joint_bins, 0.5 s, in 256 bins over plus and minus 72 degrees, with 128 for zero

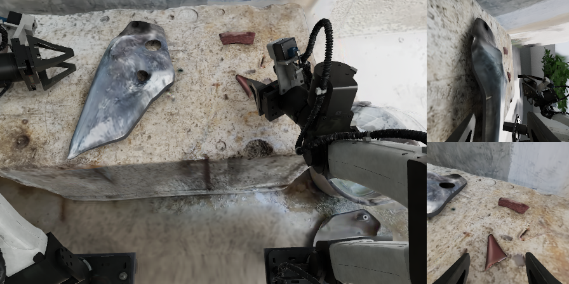R joints 4 88 24 37 -21 -10, 372 -140 82, 80 42 -43, 46 -89 -1, 62. L joints 27 134 95 -70 72 31, 420 265 83, 35 -89 -29, -8 -33 94, 58. Camera 40 -20 617, 34 -2 -94, -3 -100 1

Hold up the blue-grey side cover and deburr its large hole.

done
